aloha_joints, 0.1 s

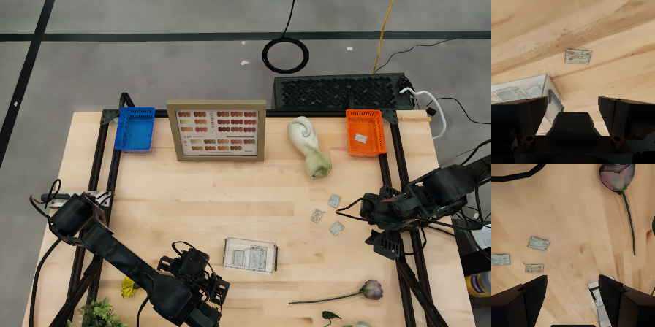R joints 24 46 45 -68 -1 45, -71 -308 165, -15 31 -94, -92 30 24, 49. L joints -34 120 91 -68 -27 -106, -159 121 88, 42 -17 -89, 37 93 -1, 59. Camera -275 -10 1047, 40 2 -91, 1 -100 -1
[-0.601, 2.087, 1.582, -1.186, -0.464, -1.849, 0.73, 0.427, 0.807, 0.794, -1.188, -0.018, 0.781, 0.61]

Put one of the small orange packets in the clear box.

[-0.641, 2.103, 1.530, -1.139, -0.525, -1.861, 0.74, 0.427, 0.807, 0.794, -1.188, -0.018, 0.781, 0.61]
